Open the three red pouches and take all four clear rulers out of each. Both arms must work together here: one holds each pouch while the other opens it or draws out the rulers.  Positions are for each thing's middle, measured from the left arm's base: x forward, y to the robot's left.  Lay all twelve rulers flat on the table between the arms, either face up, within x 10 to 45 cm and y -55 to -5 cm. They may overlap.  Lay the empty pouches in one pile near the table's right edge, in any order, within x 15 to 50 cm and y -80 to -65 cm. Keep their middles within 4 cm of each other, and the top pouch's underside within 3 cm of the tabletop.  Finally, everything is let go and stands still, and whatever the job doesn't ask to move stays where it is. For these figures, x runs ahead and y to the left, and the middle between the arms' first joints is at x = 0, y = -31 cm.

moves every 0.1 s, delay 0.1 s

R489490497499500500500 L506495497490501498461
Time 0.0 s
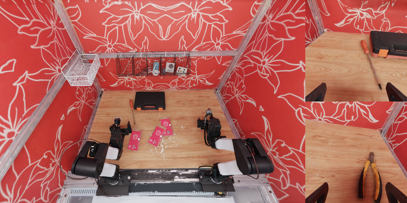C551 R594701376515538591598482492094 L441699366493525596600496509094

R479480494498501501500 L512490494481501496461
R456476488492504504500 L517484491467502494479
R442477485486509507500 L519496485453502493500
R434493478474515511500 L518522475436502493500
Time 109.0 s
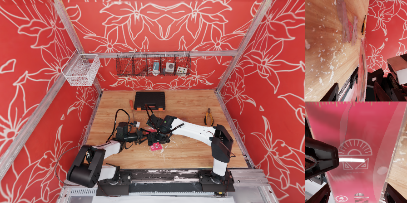C551 R500697325473596491592529526085 L492698340592531525529405512056

R501503500 L501503497
R501503500 L501504497
R501503500 L501505496
R501503500 L501504497
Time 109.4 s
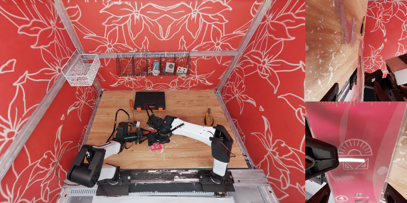C551 R500697325473596491592529526085 L492697340592530526529405511056

R501503501 L501503497
R501503500
R501503500
R501503500
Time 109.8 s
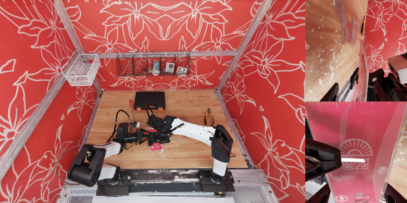C551 R500697325473596491592529526085 L492698340592530526528405510056

R501503501
R501502501
hold
hold
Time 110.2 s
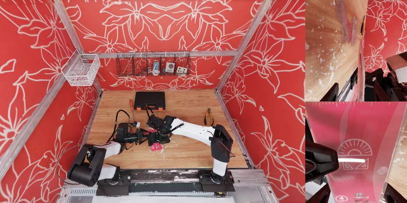C551 R500698325473596491593528525085 L492698340592530526528405510056

hold
hold
L500500500500500500460
L500500500500500500460
L500500500500500500463
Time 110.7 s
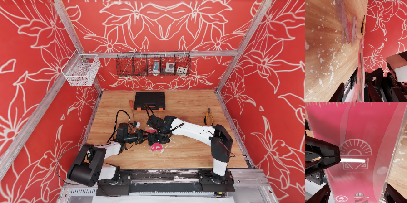C551 R500698325473596491593528525085 L492698339592530526528405510028

L500501500500500500483
R499497501 L499503500499499501493
R499497501 L499503500499499501493
R499497501 L499503500499499501493
R499497500501500501514 L499502500
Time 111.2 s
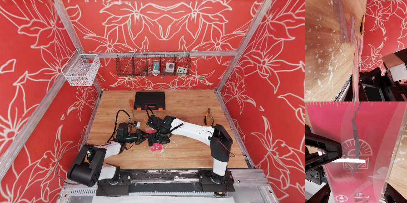C551 R500699325474596490593528525085 L492698339592529525528404509008

R499498501501500501509 L499502500
R499498501501500501509 L499502500
R499498501
R499498500 L501496501
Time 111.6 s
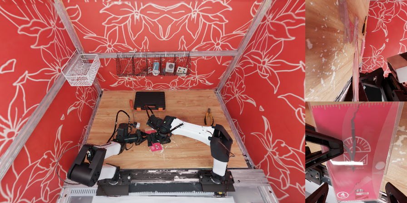C551 R500699325474596490593528525093 L492699339591532526529405512008

R500498500 L501495501
R502492501 L501495501
R504486501500499500500 L502495501
R508481504 L502495500
R511477508 L501496500
R515482513500498504490 L501496501
R518489516498498507490 L501496501
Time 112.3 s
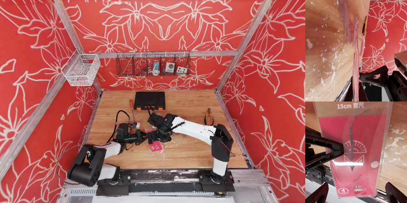C551 R501696328473596491593529524091 L492699339591531526529405512008

R516498513498497508474 L501496501
R513507507497496507480 L501497501
R502509500497495506477 L501498501
R495507498498495505487 L500498501
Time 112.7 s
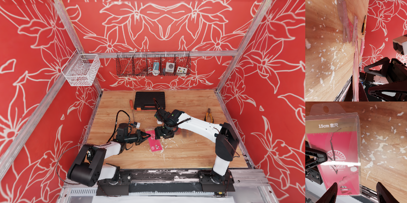C551 R508696333469595491592532522061 L492699339592531526529405511008

R493502498499496505493 L500498501
R495501497499497503500
R497502496498498502500
R498502496498498502500
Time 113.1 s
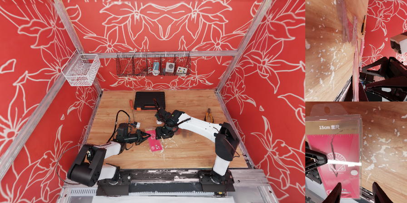C551 R507697334467594491591535524051 L492699339592530526529405510008

R498502495498498502500
R499502495498498502500
R499500496
R499499498
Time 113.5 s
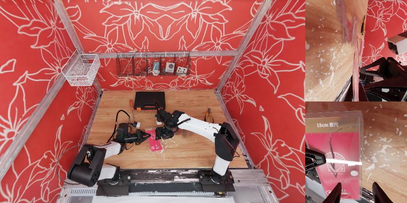C551 R507697333466593490590535525051 L492698339592530526529405510008

R499498499
hold
hold
hold
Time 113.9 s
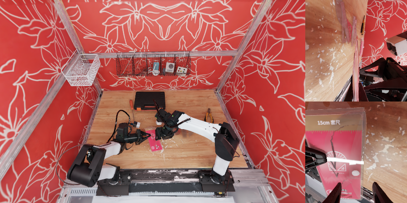C551 R507697333465593489590537525051 L492698339592530526529405509008

R498507500
R496515499
R495517499
R494516499
R493513500
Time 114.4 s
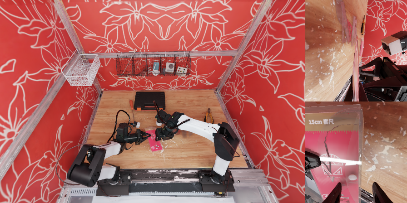C551 R507700333465593489589537525051 L492698339592530526529405510008

R494512499
R495510499
R496510498
R497510497498500497495
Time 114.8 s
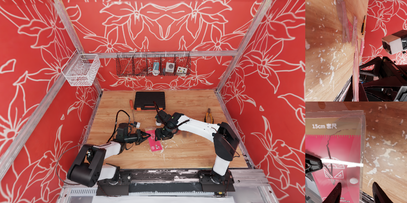C551 R506701333463592490589538526051 L492698339592531526529405510008

R498511497498500497495
R498511497498500497490
R499510497498501497490
R501509498498501497490 L501498501
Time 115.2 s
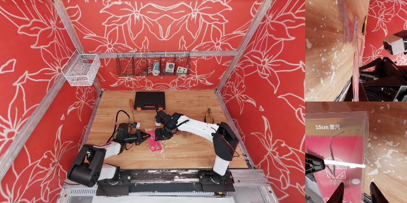C551 R505701333462592490588539526041 L492699339591532526530405512008

R503507498499501496490 L501496501
R504506499499500496490 L501495501502501498493
R504505499499500497490 L502494501502501498493
R503505498499500497490 L502494501502501497493
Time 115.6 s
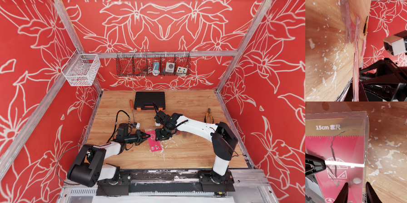C551 R505702333463592490589538525028 L492700339591533526531406512008

R502505498499500498490 L502494501502501498493
R501504498499499499490 L502494501502501498493
R500504497499499499490 L502494501502501498493
R500504497499499499495 L502494501502501498493
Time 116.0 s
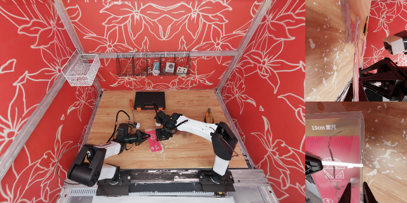C551 R505702333465593490590537525021 L492700339591533526531406512008

R500504497499499499495 L502494501502501498493
R502499498495499513495 L501494501502501498493
R504494498491499526505 L501494501
R504492497488498539500 L502494501
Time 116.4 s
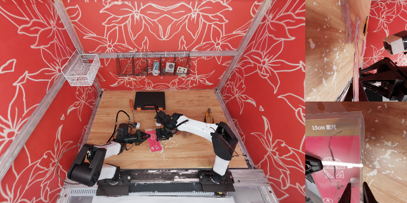C551 R506702333460591489588542524021 L492700339591533526531406512008

R504490498487498545500 L502494500
R503493498487498545500 L501497500
R503495497488497543500
R501496497493497529500
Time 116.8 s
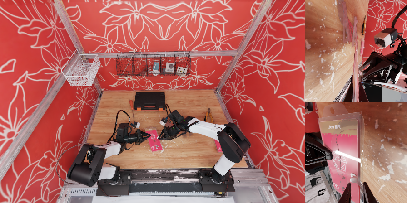C551 R508700334425562479561578515021 L492699339592531526529405511008

R500496497497498516500
R499498498499499507500
R500500497499499503500
R500500498 L499502500
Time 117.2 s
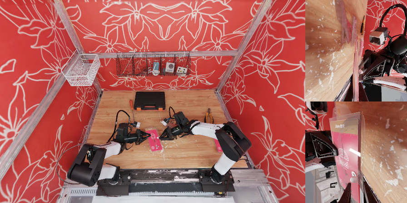C551 R508699334415547476546588511021 L492698339592530526528405510008

R500500498 L499502500
R500500497 L499502500
R500500497 L499502500
R500500497500499501514 L499502500
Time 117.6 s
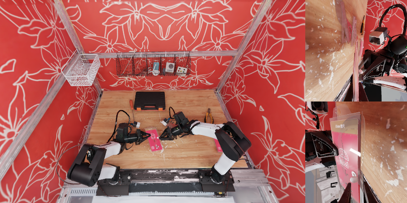C551 R508699334415547476546588511021 L492698339592530526528405510008

R500500498500499501514 L500502500
R500500498500499501510 L499504500
R501498499 L497515498494498503493
R501498499 L497515498494498503493
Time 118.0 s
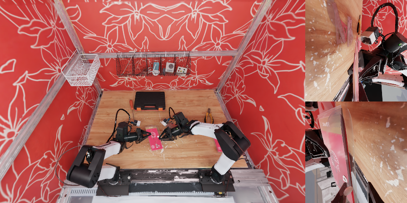C551 R508700334415547475546588510034 L493695340593527525526404505008

R500498499 L497514498494498503493
R500505499 L497513498495498503493
R500511500 L497512498495498503493
R505514503 L497511498496498502493
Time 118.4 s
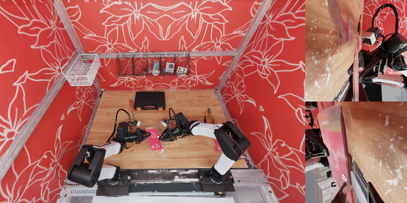C551 R509701333415547475546588510034 L493696340593528525527404507008

R510515505 L498508499497498502493
R515513506 L499503499
R518511507
R515509506
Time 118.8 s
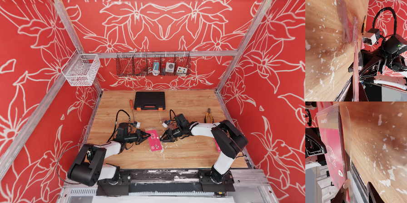C551 R511706334415546474545589511035 L492699340592531526529405511008

R511505504
R505506502
R502508501
R500511500
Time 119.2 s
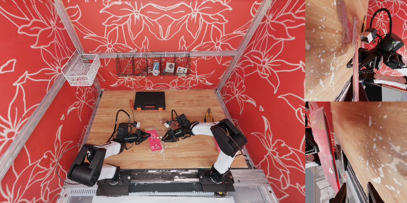C551 R514708334415547474546588511035 L492698340592531526529405510008

R497512501
R498510502
R499508503 L501497500
R502506504 L502495500502502498493
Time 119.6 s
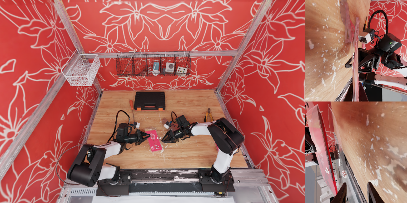C551 R513711334415545474543589511035 L492700339591532527530405512008

R504505504 L502495500502502498493
R508495505 L502495500502502498493
R512486505 L502495500502502498493
R517476504 L502495500502501498493
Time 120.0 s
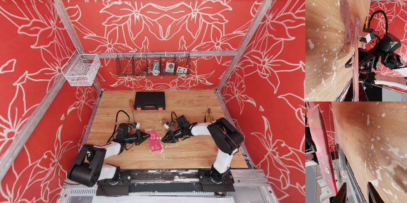C551 R513710334414544473543590512035 L492699339591532526530405512008

R520469504501502498500 L501497501
R521468499503501493516
R520469494506500489516 L498505500
R515473486508500481528 L498507500497499502493
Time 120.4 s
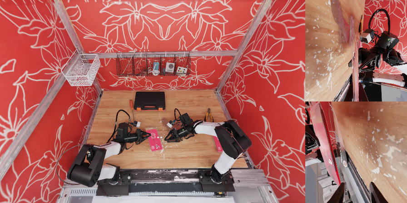C551 R519704333416547474546588510046 L493697339593528526527404507008

R512478479509500474520 L498507500497499502493
R500483473510500467529 L498507500497499502493
R490485471511502464519 L499506500498499502493
R481488475511505462515 L499505501
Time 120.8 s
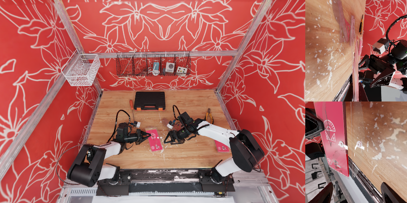C551 R519697325430567475564574521083 L492697339592529525527404509008

R477490481512508461506 L499504501
R476493489511510466500 L499502502
R479501493510511469500
R491509499507511475500
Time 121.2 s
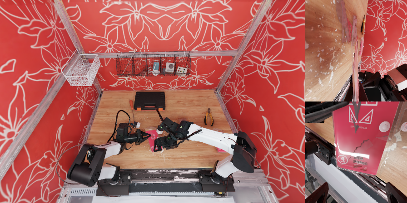C551 R506693313456588482582548531093 L492698339592530525528405510008

R497508504507509481500
R503503508505508489500
R504498510505506494500
R503494509504505497500
